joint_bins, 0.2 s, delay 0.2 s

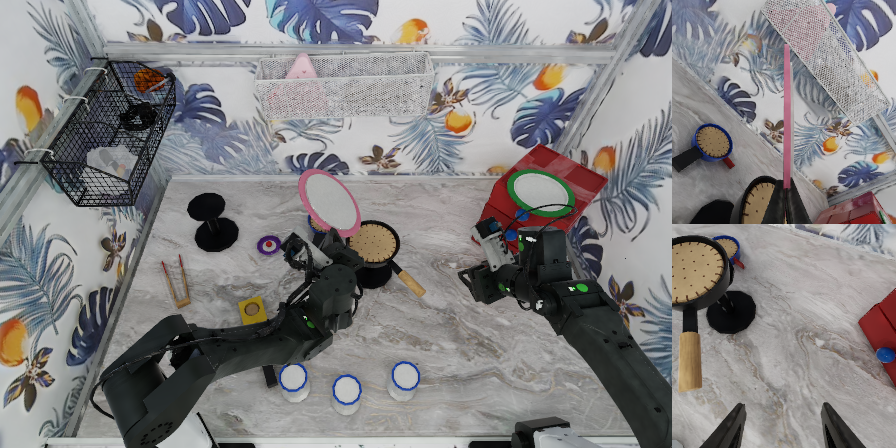R joints 8 63 53 -36 -12 -12, 311 -230 187, 64 29 -71, 41 -91 0, 55. L joints -52 91 47 41 -53 -53, 364 56 241, 100 2 -3, 3 -64 77, 4. Camera -116 58 874, 62 -1 -78, -1 -100 1

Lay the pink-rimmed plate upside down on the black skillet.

128 128 128 128 128 128 154 122 135 127 137 130 101 0
